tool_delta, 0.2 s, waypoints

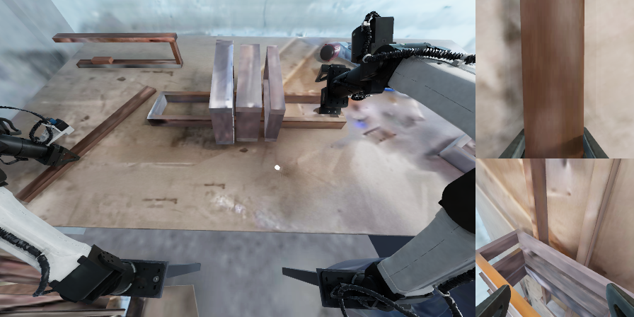R 252 366 451, -17 78 60, -1 61 -79, 88. L -626 526 334, 17 92 36, 90 1 -43, 46. Camera 550, -1 86 51, 100 1 0

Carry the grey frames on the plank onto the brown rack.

R500499500500501500499 L474512516495490498532
